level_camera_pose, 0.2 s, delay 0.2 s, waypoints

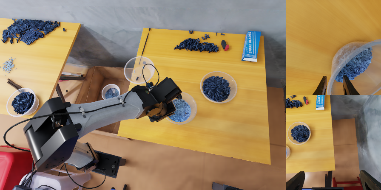R 406 410 111, 11 88 45, 97 1 -25, 92. L 11 681 190, 27 96 11, 89 -29 35, 28. Camera 1221, -11 92 37, 99 12 0
R601603278511588545597501475092 L503670298527596511589471535028

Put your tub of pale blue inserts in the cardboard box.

R601602278 L501673296524597509590475535017
